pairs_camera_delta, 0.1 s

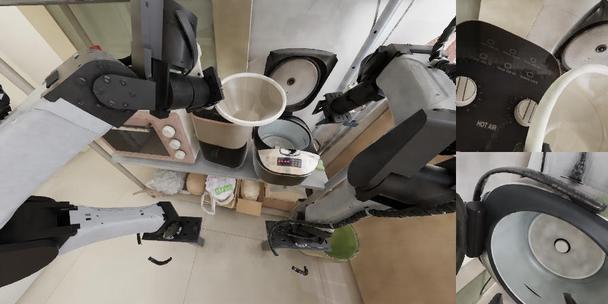R 345 -130 493, -12 17 98, 19 97 -15, 43. L -31 -162 350, 38 -38 84, 87 -16 -46, 14. Camera 557, -3 -65 -76

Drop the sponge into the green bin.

R: position x=+24 y=+10 z=+8 rotation rx=-4.9 ry=+3.8 rz=+2.2 grip=+1 | L: position x=+20 y=-7 z=+0 rotation rx=+0.2 ry=-3.1 rz=-1.0 grip=-14
